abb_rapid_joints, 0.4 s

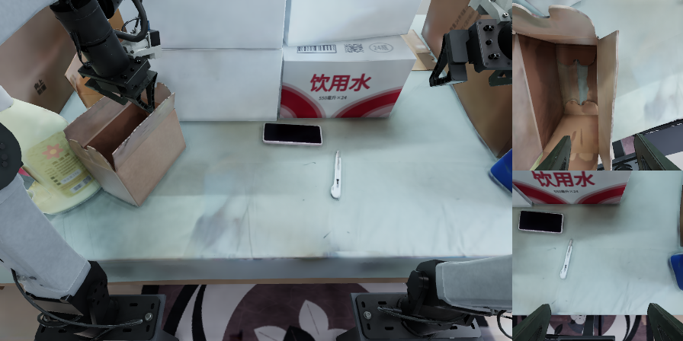R joints -12 77 98 -84 -5 -11, 274 -322 316, 47 -1 -88, 0 -100 1, 92. L joints -7 100 104 -86 3 16, 336 233 226, 14 -6 -99, -39 -92 0, 61. Camera -89 3 558, 61 0 -79, -1 -100 0
T_ROB_R: MoveAbsJ [-11.9,76.9,98.4,-84.1,-5.1,-10.6], vmax, fine, tool0;
T_ROB_R: g_MoveTo 92.2;
T_ROB_L: MoveAbsJ [-6.7,99.7,104.2,-86.1,2.7,15.9], vmax, fine, tool0;
T_ROB_L: g_MoveTo 60.8;

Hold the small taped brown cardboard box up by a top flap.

T_ROB_L: MoveAbsJ [-6.8,97.9,89.2,-73.7,2.8,15.6], vmax, fine, tool0;
T_ROB_L: g_MoveTo 52.4;
